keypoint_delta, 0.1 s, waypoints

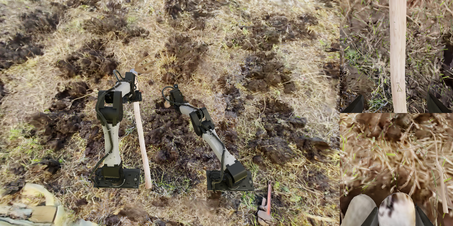R 28 1155 788, -7 62 78, 100 -1 10, 43. L -250 1019 667, -4 97 25, 99 1 15, 75. Camera 1170, -1 87 49, 100 1 0

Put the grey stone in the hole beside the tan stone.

R495506498541502502456503494 L500500500495501499504501501
